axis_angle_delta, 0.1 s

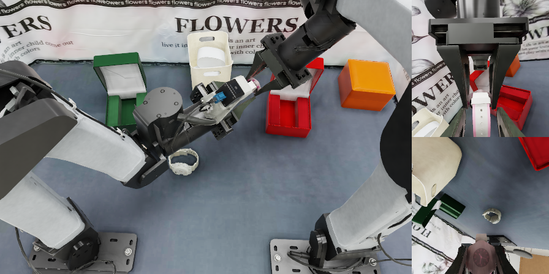R 293 -92 170, -3 57 -82, -73 -58 -37, 32. L 274 -70 169, 62 -79 -2, -73 -57 -38, 37. Camera -84 -15 607, 50 3 -86, 4 -100 -1

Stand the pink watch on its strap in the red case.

right gripper: 2.7
left position: -1.4 1.7 0.1; rotation: -0.64 -0.62 0.45 0.4; gripper: 3.8
